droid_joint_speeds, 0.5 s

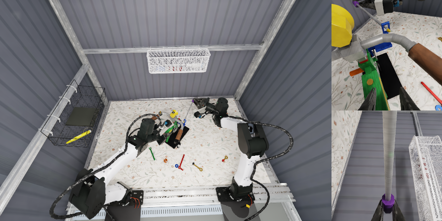R joints 6 115 69 45 -45 -92, 521 -132 222, 63 78 0, -2 2 100, 13. L joints -31 73 48 -7 21 22, 300 53 198, 50 -71 -50, -86 -50 -14, 34. Camera -118 74 898, 64 -1 -77, -3 -100 -1

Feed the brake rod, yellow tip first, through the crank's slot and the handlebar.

[0.02, -0.05, -0.09, 0.04, 0.03, 0.00, 1.00, 0.00, 0.00, 0.00, 0.00, 0.00, 0.00, 0.63]
